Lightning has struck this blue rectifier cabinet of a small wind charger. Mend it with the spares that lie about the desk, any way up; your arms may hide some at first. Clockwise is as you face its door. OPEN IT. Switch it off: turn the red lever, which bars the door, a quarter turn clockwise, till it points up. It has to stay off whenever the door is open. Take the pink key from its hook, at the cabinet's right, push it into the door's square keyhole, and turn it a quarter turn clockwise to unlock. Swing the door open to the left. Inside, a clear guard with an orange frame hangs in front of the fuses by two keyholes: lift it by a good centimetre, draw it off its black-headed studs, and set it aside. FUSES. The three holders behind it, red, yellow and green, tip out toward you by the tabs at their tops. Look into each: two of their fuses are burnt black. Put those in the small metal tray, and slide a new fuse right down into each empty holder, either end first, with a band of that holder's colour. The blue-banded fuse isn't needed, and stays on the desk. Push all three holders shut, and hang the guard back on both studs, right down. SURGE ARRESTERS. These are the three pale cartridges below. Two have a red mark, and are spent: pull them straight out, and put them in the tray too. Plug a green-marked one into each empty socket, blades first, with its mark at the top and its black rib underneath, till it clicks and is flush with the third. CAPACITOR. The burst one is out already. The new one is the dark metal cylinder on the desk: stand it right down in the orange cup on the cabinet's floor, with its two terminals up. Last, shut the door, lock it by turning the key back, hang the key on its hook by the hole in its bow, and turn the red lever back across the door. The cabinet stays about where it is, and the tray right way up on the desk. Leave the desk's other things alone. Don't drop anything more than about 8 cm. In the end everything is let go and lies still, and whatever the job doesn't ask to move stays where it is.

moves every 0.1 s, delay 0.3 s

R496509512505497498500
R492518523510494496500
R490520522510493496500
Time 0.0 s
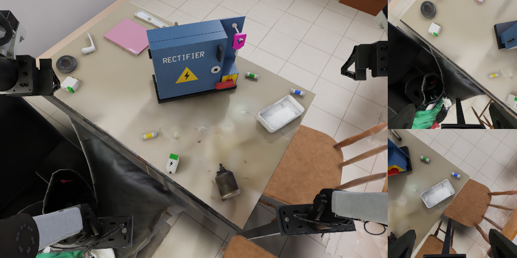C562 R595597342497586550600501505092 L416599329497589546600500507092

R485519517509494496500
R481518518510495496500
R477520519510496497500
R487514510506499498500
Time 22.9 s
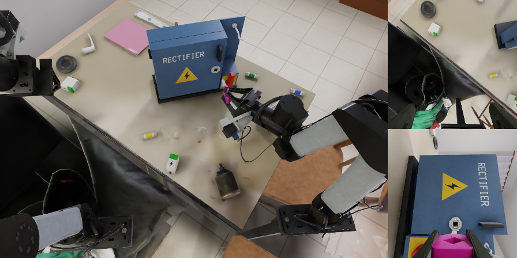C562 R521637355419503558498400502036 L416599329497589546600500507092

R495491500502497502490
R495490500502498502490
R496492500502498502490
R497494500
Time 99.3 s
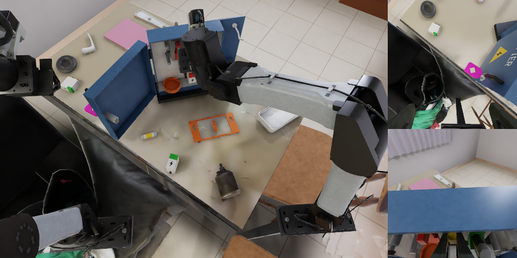C562 R497617382477529593597503524011 L416599329497589546600500507092

R507523475513499496500
R506526479513500495500
R505528482513500495500
R504530484511501494500
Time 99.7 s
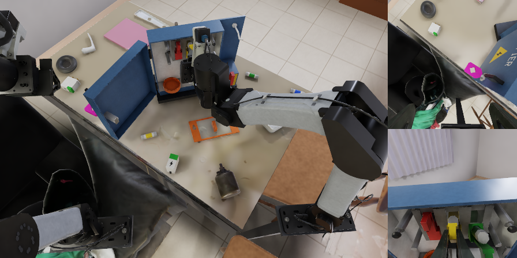C562 R498618379475510596597506525011 L416599329497589546600500507092

R503532485509501493500
R502533487506501493500
R502533489504501492500
R502532491500500491500
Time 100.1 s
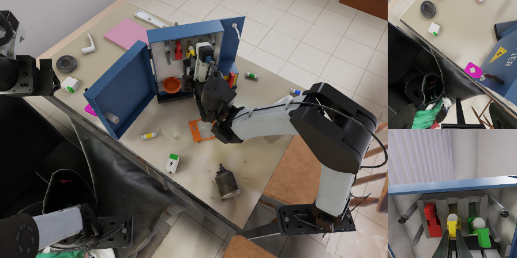C562 R499620375474489596596507526009 L416599329497589546600500507092

R501530491497500490500
R501530492496500490510
R501529492496500491510
R501524493497500492506
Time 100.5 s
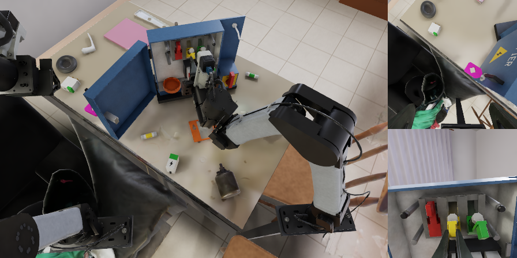C562 R499621374476477594596506526009 L416599329497589546600500507092

R501513492498499494500
R500508494499499495500
R499503496500499497500
R501497492498500498500
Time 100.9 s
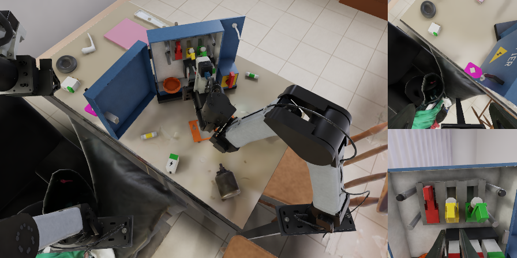C562 R500627373476482595597503525019 L416599329497589546600500507092

R503495486496500499500
R506487481495500500500
R508474481496501504500
R500466485491501505500
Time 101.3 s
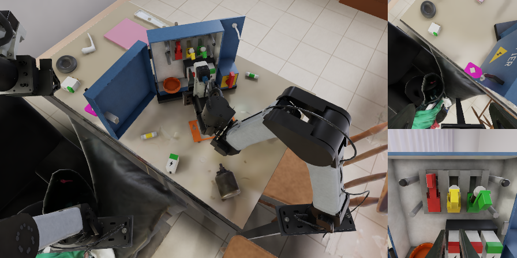C562 R499632371474487596597497526019 L416599329497589546600500507092

R490465489485502504500
R483456492484502507500
R477442495485503512500
R483442512486504514500
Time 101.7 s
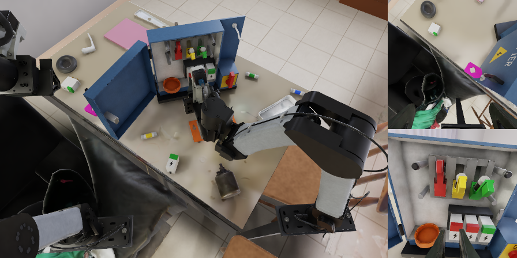C562 R499634365473504596595488527019 L416599329497589546600500507092

R489448526487505515500
R493458526492504515500
R493466527492503513500
R491479524490501508500
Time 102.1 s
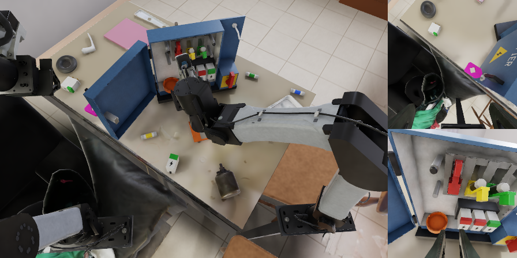C562 R493628364477528593595486528019 L416599329497589546600500507092

R489483524490501507500
R491484521493501508500
R492486518496500508500
R493488516499500507500
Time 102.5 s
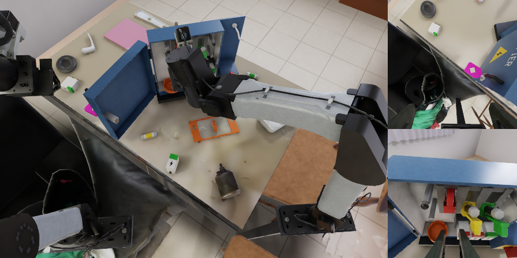C562 R492620371479538590596492526019 L416599329497589546600500507092

R494490516500501506500
R495491515500501505500
R496492515500501505500
R497490515500501505500
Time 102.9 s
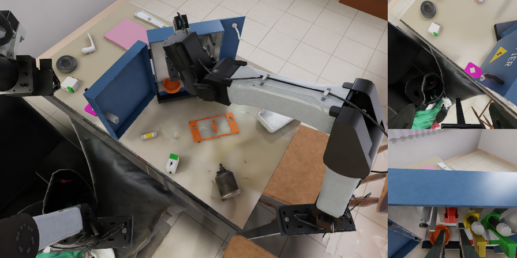C562 R491619375478542588596495526019 L416599329497589546600500507092

R498490514501501505500
R498490511501501505500
R499489509501501504500
R498488508501501504500
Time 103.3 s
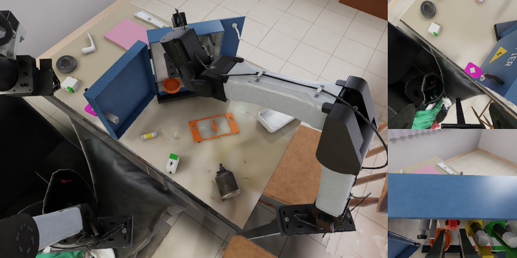C562 R490620378478543588596496526019 L416599329497589546600500507092

R499488508501501505500
R499489508501501504500
R499490507501501504500
R500491506501501504500
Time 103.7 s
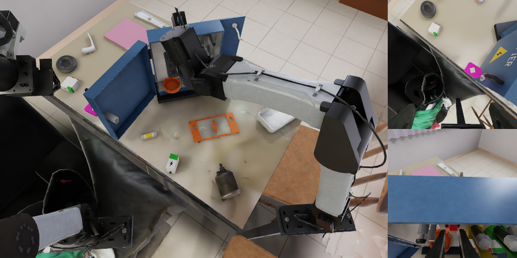C562 R489620378478543588596496526019 L416599329497589546600500507092

R500495503
R499498502
R499497501
R499498501
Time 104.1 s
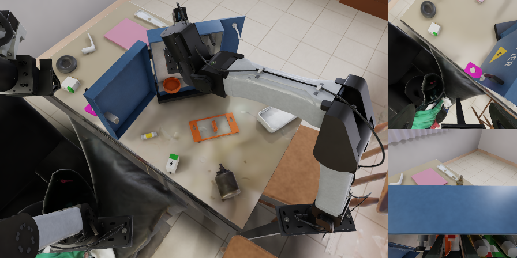C562 R489618380478542588597498525019 L416599329497589546600500507092

hold
hold
hold
R500500500500500500490
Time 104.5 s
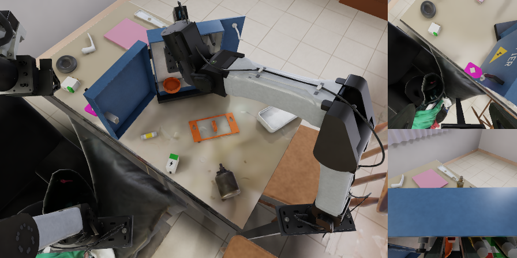C562 R489617380477541588597500525019 L416599329497589546600500507092

R500500500500500500490
hold
hold
hold
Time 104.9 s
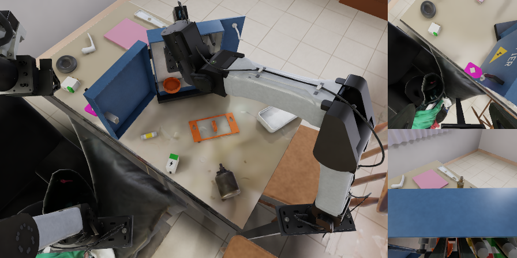C562 R489617380477541588597500525012 L416599329497589546600500507092

hold
R501501494504500500500
R500502489508499501500
R502506484512499502500
R504508480513498501500
R506512477514498500500
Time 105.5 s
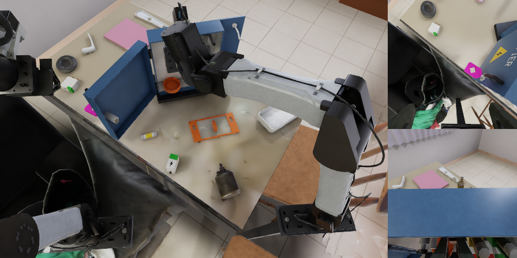C562 R489617380477538590597501524011 L416599329497589546600500507092

R507515475514498499500
R507519474513499498500
R507523475512499496500
R506526477512500495500
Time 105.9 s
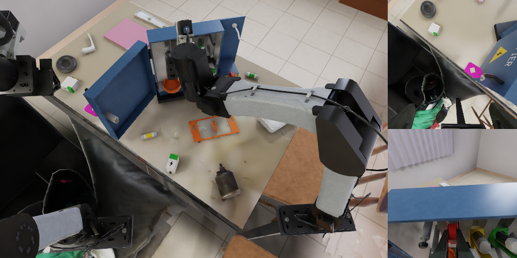C562 R489618379475517595597505524011 L416599329497589546600500507092

R505529481513502494500
R504531484511502494500
R503533485509501493500
R502533487506501492500
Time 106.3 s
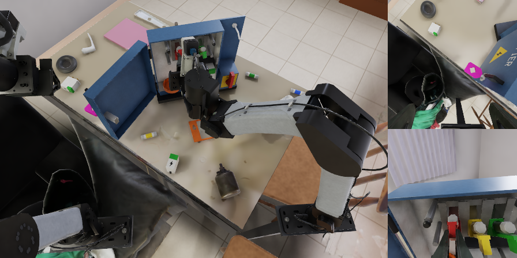C562 R490619374474496596596507527009 L416599329497589546600500507092

R502534489504501491500
R501532491500501491500
R501531492497501490500
R501530492496501490510
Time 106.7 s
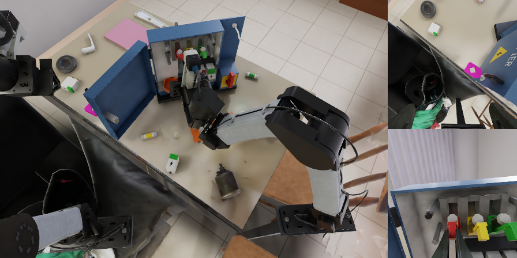C562 R491621372475480595596507527009 L416599329497589546600500507092

R501530492496501490510
R500525492496500491506
R500516492498499493500
R499509494499499496500
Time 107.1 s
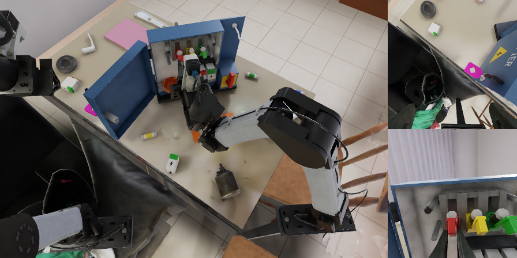C562 R491624372476479595596505526016 L416599329497589546600500507092

R500504497
R501500493498500499500
R503498489496500499500
R504493488496500500500
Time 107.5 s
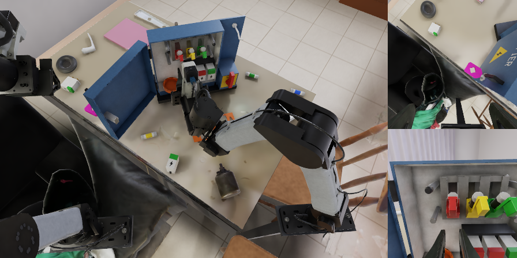C562 R491629370475483595597500526019 L416599329497589546600500507092

R505480492499500505500
R505473494500501507500
R505477493499501506500
R505480491499500506500
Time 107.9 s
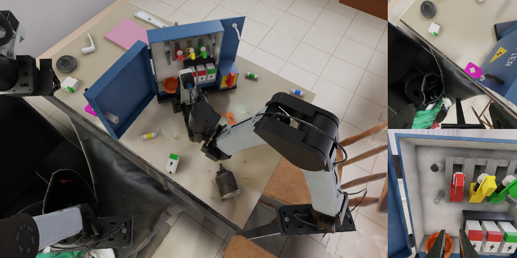C562 R491634367473490596596494526019 L416599329497589546600500507092

R505479491499500507500
R505479492499501506500
R504479495500501506500
R504480497501501507500
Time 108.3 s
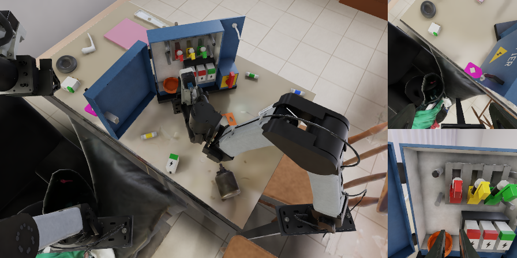C562 R492632365473492596596494526019 L416599329497589546600500507092

R504482499501500507500
R504484499501500506500
R503483499501500506500
R503482500501500506500
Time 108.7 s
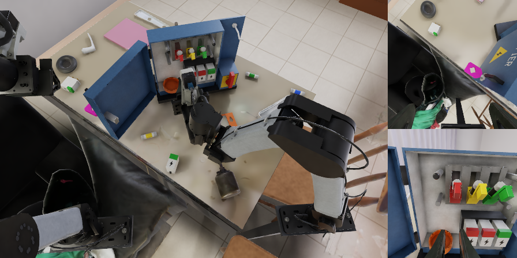C562 R492631363474493596596494526019 L416599329497589546600500507092

R502484500501500506500
R501491500500500504500
R501498501
hold
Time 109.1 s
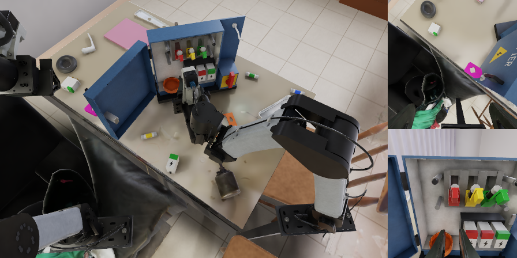C562 R493628363474492596597497526019 L416599329497589546600500507092

hold
hold
R491504489497499498500
R482509477493498496500
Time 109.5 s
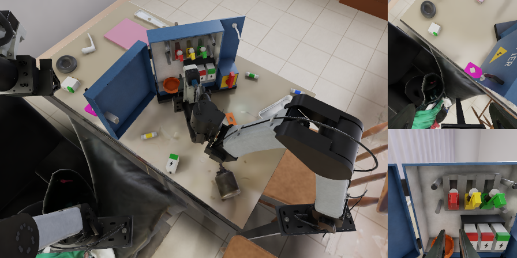C562 R493627363474491596597500526019 L416599329497589546600500507092

R476509470492497497500
R479499472489498499500
R483490479485499500500
R493473492484501504505
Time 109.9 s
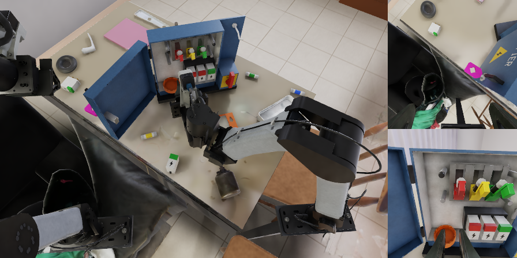C562 R490632359472500596596494528019 L416599329497589546600500507092

R498462501483503508505
R505457511482504509500
R509457518481503509500
R516453529482504510500
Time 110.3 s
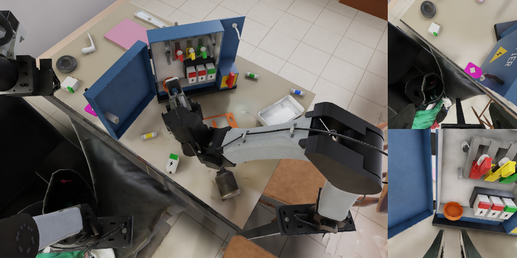C562 R487635351473524593594486531022 L416599329497589546600500507092

R519451533482504509500
R514457532487502509500
R507465527492500509500
R503477520494498506500
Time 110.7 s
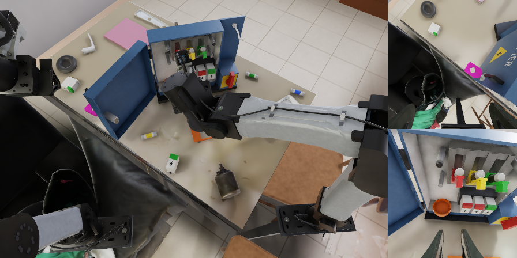C562 R495624357480545587596489527023 L416599329497589546600500507092

R502484517495498504500
R499488514497498503500
R495496514498498502500
R493503513
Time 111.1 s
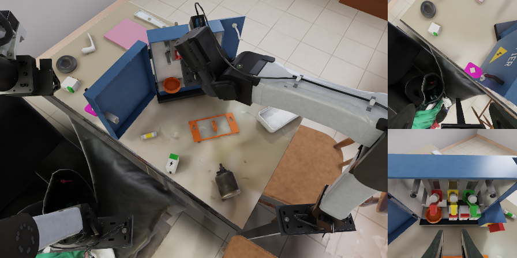C562 R501614365481553582597497524023 L416599329497589546600500507092

R492507513
R491511514
R490512515
R490510516
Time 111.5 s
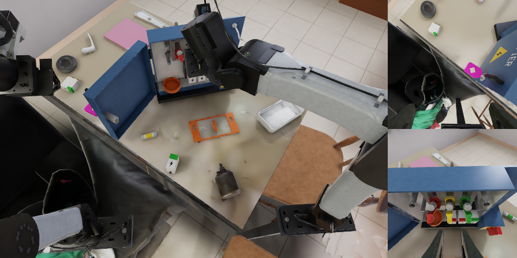C562 R503611367479554582597501524023 L416599329497589546600500507092

R491508515
R492506512
R492505510
R492505509
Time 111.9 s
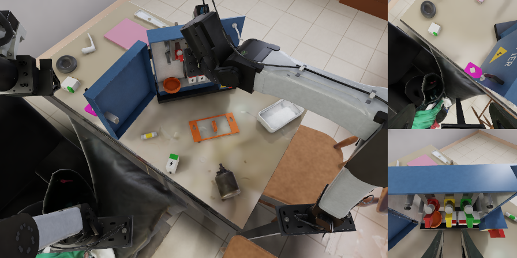C562 R502613370479555581597501524023 L416599329497589546600500507092

R492505509
R492505509
R493505509
R495505506
R497503503
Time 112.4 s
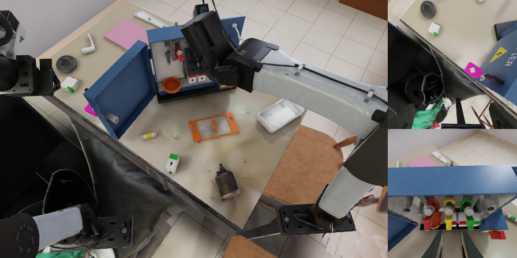C562 R502613370479555581597501525023 L416599329497589546600500507092

R498499502
R499498501
hold
hold
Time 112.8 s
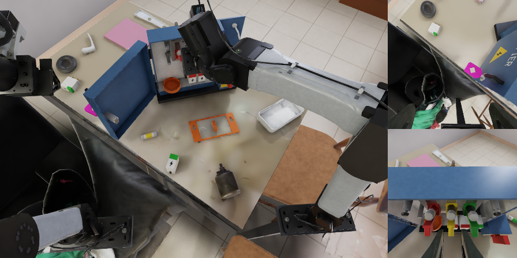C562 R500615372479555581597500526023 L416599329497589546600500507092

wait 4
R500503504
R499506507
R498508509
R497509509
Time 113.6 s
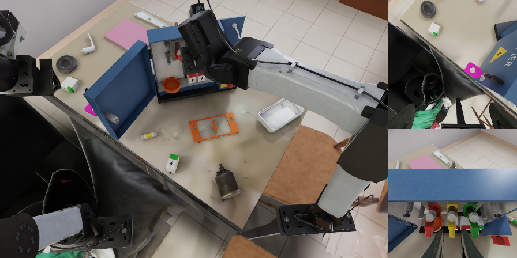C562 R500615373478555581597500526024 L416599329497589546600500507092

R496507509
R496507509
R497504506
R497504505
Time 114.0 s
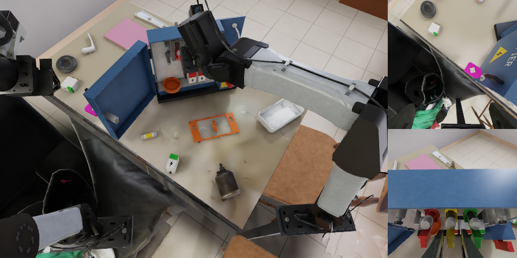C562 R500617375479555581597500525024 L416599329497589546600500507092

R497503505
R497503506
R498505506
R498505506
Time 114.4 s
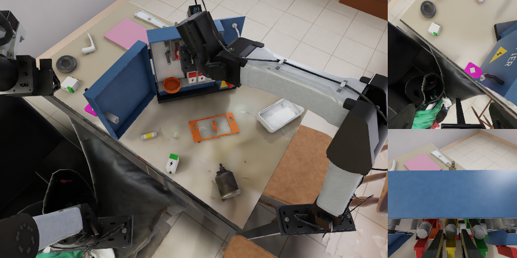C562 R499619378479555581597500525024 L416599329497589546600500507092

R497505506
R498503504
R498501502
hold
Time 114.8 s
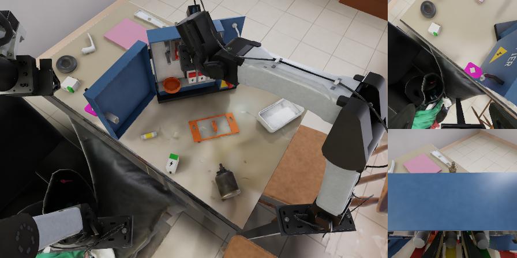C562 R498621380479555581597500525024 L416599329497589546600500507092

hold
hold
hold
hold
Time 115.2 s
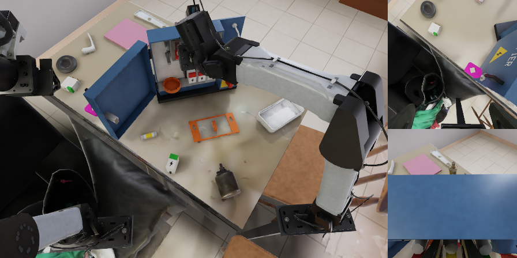C562 R498621381479555581597500526024 L416599329497589546600500507092

R500501499500500500483
R500501499500500500483
R500501499500500500493
R500501499500500500494
R500501499500500500494
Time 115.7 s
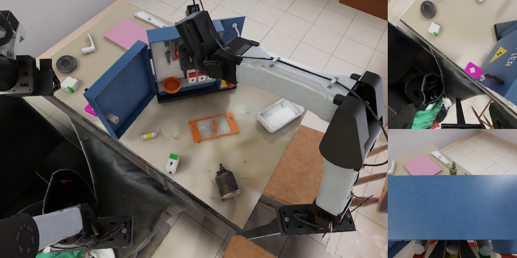C562 R498621381478555581597500526014 L416599329497589546600500507092

R499501496506500501490
R498502492513500503490
R500504490517500504490
R502504490518500504490
R503505490517499503490
R503505489517499503490
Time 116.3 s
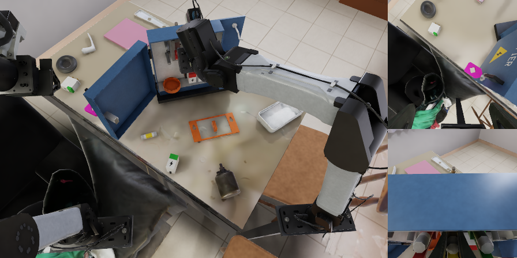C562 R497621381478549585597500525013 L416599329497589546600500507092

R503506489517498502490
R503506489517498502490
R504501486508499499490
R504495483499500496490
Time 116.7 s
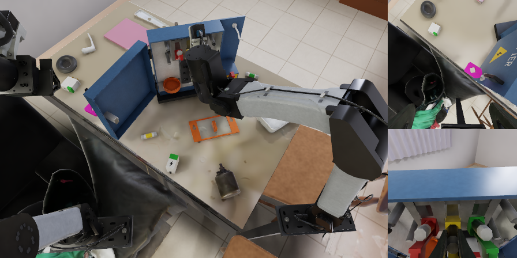C562 R498622379476523594597502524013 L416599329497589546600500507092

R505489478494500495490
R506484476492500497490
R506483475493501499490
R507483474493501501490
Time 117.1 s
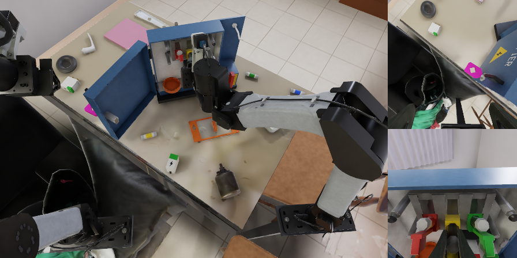C562 R499622376474515596597500526014 L416599329497589546600500507092

R508478467496501502490
R509474460498500503490
R521482465498499503490
R537491473497499502490
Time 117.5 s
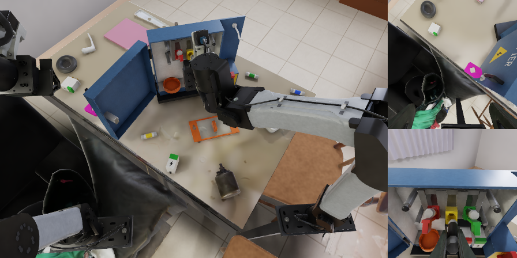C562 R501618370476524594597497526014 L416599329497589546600500507092

R535498484
R535507492497499501490
R536516495495496500490
R540520496495495499490
